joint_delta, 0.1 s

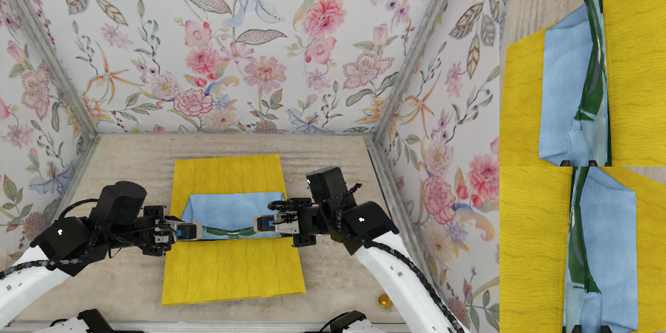R joints 26 61 67 -58 -25 -71, 214 -126 252, 33 62 -71, 87 8 48, 11. L joints -41 57 62 -47 12 53, 199 84 257, 42 -63 -65, -85 -3 -53, 11. Camera -133 -64 877, 64 0 -77, 0 -100 0

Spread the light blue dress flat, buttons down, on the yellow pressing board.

R480530607554485471496 L539533607528499553497
